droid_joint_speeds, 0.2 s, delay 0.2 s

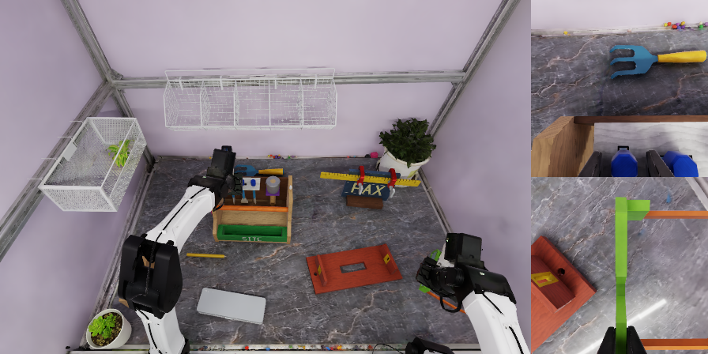R joints -17 54 42 -55 4 17, 201 -380 110, 35 -18 -92, -56 -83 -5, 7. L joints -16 108 89 -30 -9 -10, 501 191 164, 67 -4 -74, -5 -100 0, 31. Camera -60 60 872, 64 1 -77, 0 -100 -2

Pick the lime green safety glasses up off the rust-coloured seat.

[0.45, -0.21, -0.13, 0.70, -0.35, -0.48, 1.00, -0.01, -0.30, 0.25, -0.66, 0.21, -0.22, 0.64]
